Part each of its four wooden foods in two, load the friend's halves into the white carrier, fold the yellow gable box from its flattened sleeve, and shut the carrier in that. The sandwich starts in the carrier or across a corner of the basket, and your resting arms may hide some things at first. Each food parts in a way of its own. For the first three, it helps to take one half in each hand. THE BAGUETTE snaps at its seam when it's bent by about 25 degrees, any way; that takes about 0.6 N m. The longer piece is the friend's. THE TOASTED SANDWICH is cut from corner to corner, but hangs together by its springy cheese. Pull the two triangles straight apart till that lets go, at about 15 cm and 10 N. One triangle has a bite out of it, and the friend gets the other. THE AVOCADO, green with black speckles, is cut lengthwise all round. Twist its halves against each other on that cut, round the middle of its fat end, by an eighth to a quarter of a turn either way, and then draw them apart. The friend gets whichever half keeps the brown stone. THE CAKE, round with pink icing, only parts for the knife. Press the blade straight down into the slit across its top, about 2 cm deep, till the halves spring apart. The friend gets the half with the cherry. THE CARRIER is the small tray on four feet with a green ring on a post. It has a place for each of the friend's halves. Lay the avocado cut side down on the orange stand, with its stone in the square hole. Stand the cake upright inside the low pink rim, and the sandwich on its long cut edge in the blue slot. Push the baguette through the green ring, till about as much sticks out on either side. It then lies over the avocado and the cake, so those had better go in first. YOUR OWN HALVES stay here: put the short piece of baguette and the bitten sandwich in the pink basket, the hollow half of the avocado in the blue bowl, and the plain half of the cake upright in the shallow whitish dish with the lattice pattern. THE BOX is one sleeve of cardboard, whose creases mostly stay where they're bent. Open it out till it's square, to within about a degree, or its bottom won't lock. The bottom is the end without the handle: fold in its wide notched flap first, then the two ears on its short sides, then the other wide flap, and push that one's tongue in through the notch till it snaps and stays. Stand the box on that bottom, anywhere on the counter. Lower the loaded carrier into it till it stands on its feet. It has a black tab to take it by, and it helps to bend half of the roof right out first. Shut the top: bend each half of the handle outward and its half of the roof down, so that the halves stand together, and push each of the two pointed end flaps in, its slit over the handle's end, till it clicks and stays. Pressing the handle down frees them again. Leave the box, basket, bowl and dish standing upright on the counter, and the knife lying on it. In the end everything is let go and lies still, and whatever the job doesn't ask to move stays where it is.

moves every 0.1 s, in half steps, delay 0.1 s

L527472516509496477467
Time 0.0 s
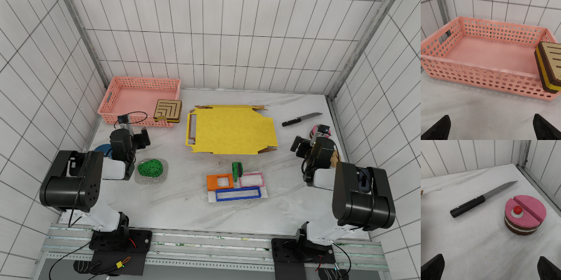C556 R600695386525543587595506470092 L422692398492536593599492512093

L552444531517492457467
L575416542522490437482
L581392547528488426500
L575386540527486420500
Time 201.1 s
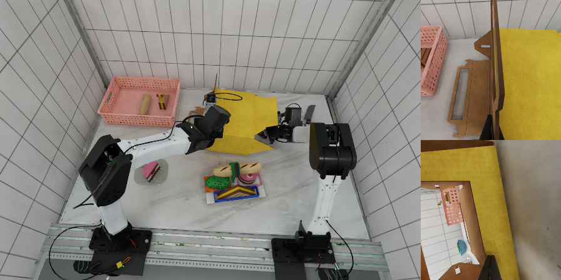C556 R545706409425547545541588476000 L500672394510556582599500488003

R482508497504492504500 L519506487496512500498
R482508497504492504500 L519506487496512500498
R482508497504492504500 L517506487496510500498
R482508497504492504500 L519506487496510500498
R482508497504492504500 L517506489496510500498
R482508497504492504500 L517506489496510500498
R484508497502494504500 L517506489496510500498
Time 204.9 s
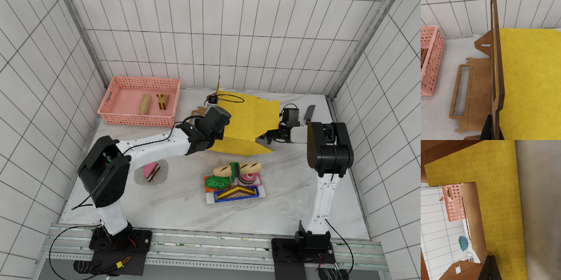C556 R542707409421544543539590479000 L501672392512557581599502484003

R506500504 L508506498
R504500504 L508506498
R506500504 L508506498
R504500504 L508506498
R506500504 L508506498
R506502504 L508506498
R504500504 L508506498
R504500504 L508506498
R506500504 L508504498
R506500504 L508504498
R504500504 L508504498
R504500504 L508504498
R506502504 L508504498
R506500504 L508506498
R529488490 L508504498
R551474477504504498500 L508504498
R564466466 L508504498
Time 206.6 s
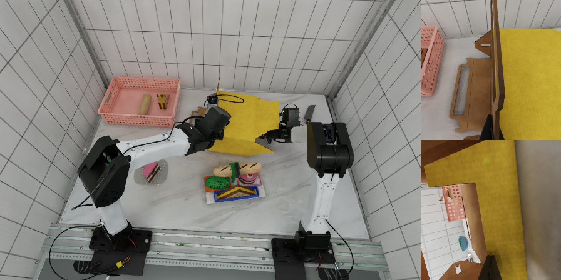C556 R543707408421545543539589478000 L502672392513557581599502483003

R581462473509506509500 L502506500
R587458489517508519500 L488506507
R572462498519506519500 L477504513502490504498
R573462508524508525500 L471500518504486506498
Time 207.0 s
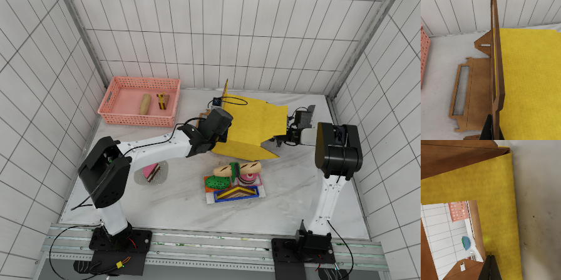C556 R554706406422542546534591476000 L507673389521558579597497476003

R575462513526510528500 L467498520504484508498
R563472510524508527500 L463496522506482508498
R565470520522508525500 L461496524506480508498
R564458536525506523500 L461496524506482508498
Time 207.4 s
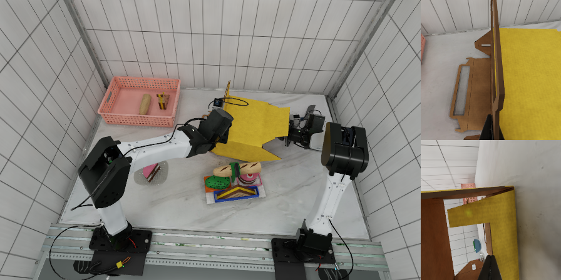C556 R565703408421528554522596482000 L508673389522559578597496475003

R563448544527504518500 L461496524506482508498
R558446565525500513500 L461496524506482508498
R549448577519498509500 L461496524506480508498
R534458566512496505500 L461496524506480508498
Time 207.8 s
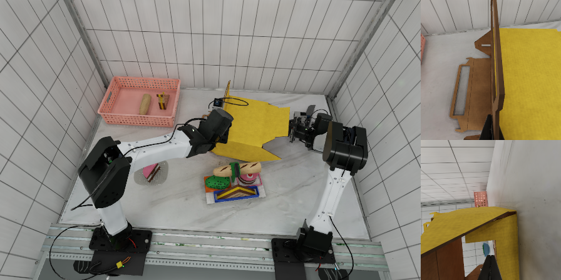C556 R572701416420516557512599488000 L508673389522559578597496475003

R524470563508494504500 L463496522506482508498
R516480563502492502500 L463496522506482508498
R514482559502494502500 L463498522506484508498
R493484557500496500500 L465496522506484508498
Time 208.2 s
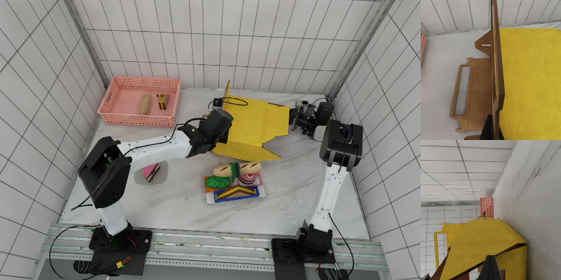C556 R576698429418513556511599493000 L507673389522559578597496475003

R465488552 L465496522506484508498
R459492545498496500500 L465496522506484508498
R442488540500496500500 L467496520506484508498
R430484532504494500500 L473496518504488506498
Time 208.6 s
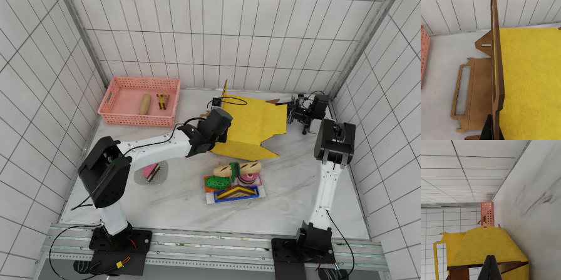C556 R572698437417513554511599493000 L506673390519558579597498478003

R435478526506494500500 L481496515504490504498
R455478519506496500500 L483496513504490502498
R489482513506500500500 L483496513504490502498
R519480485508502500500 L483496513504490502498
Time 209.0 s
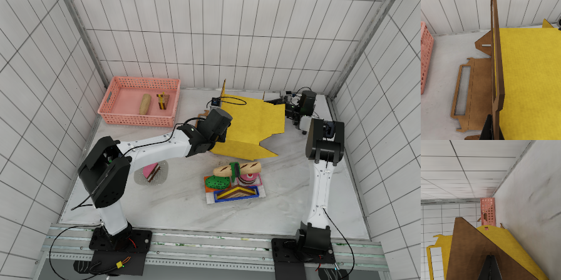C556 R560697440414513549511599493000 L505673390518558579598499479003

R527476456510502499500 L485496513504492502498
R520476437510500497500 L485496513504492502498
R516458431514502497500 L485496513504492502498
R501428448522502495500 L485496513504492502498
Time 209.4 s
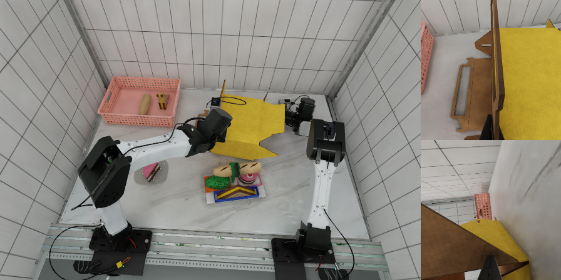C556 R560704433414515548510598486000 L505673390518558579598499479003

R487422459526504494500 L485496513504492502498
R472428470524504495500 L485496513504492502498
R463438478522506497500 L485496513504492504498
R449444493518504497500 L487496511504492502498
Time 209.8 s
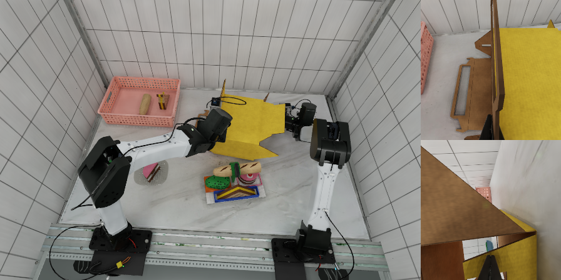C556 R558701425414515549510599488000 L505673390518558579598499479003

R440442504518504497500 L491496509504494502498
R458440507518502499500 L491496509504494502498
R478442503516502499500 L492498506
R523442485514502499500 L494498506
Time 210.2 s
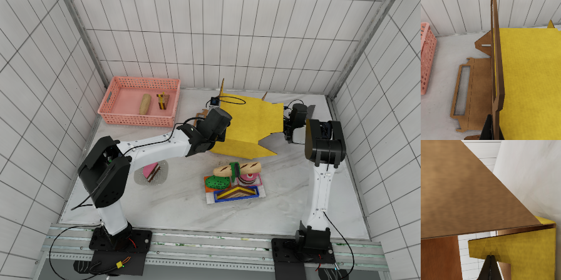C556 R549701424414515549511599489000 L504673391516558580598499481003

R560444470514504499500 L496498504
R577442455514502497500 L496498504
R589444447516504497500 L496498504
R586446437516504497500 L496498504
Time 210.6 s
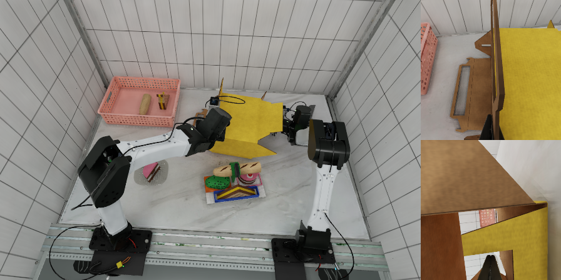C556 R554700420414514549510599488000 L503673391516558580598499481003

R570452434514502497500 L496498504
R552458425516504495500 L496498504
R543462417518508495500 L496498504
R535464416520510493500 L496498504
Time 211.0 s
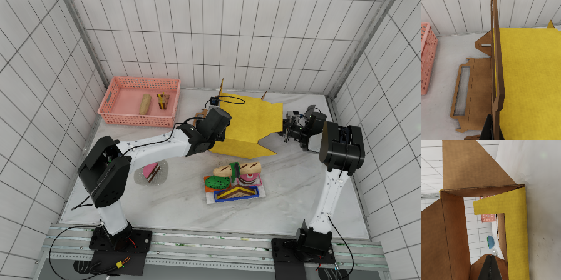C556 R564699410416514552509599487000 L503673391516558580598499481003

R533464420524510493500 L496498504
R531460422525510490500 L496498504
R529460422523510491500 L496500504
R519460419523508491500 L496500502
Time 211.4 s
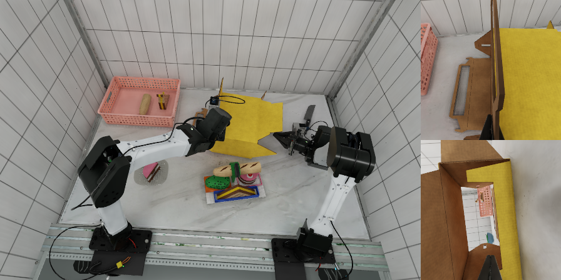C556 R567700396418515556508599485000 L503672391516557580598499481003

R509462417523506491500 L496500502
R501464418522502493500
R497468416520502493500 L496502502
R497468416520500493500
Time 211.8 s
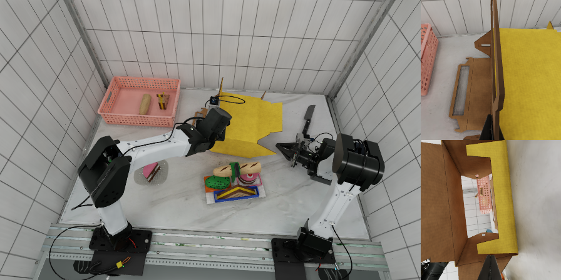C556 R567700382420515558508599486000 L503672391516557581598499481003

R495472414518500493500
R475472423518496493500
R460476434516494493500
R457478451516492493500
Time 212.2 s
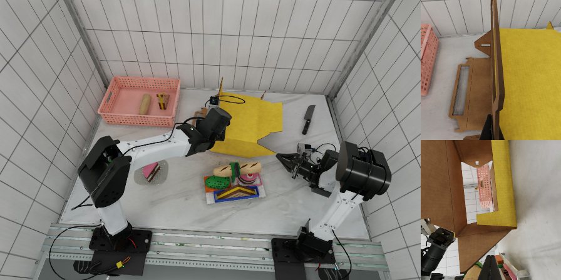C556 R564699369420514558508599487000 L503672391515557581598499482003

R459478480518492493500
R466476504518494493500
R473478518516496493500
R479486519510500495500
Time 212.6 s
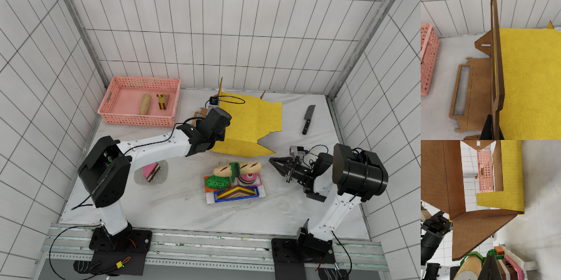C556 R556698365416513553510599491000 L503672391515557581598500482003

R489490521508502496500
R493490520508504498500
R495488518508504498500
R495488516508504498500
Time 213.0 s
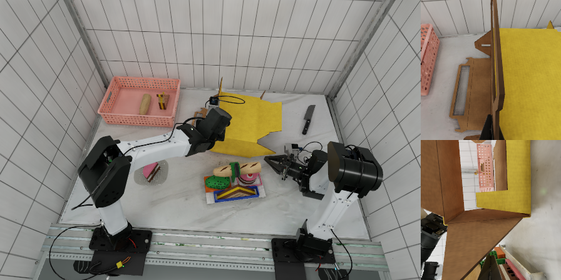C556 R552698367414513550510599491000 L503672391515557581598500482003

R495486516508504498500
R497486516510504497500
R503488514508504498500
R507488512508506498500
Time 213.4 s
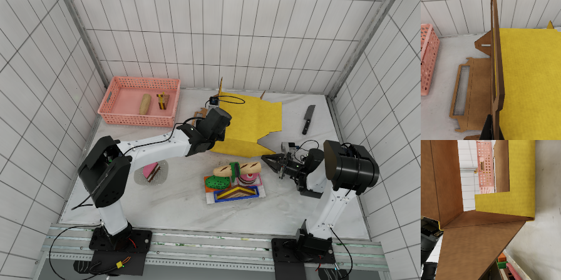C556 R550698369414513549510599491000 L503672391515557581598500482003

R509486509508506498500
R508488508508506498500
R508488508508506498500
R508488508508506498500
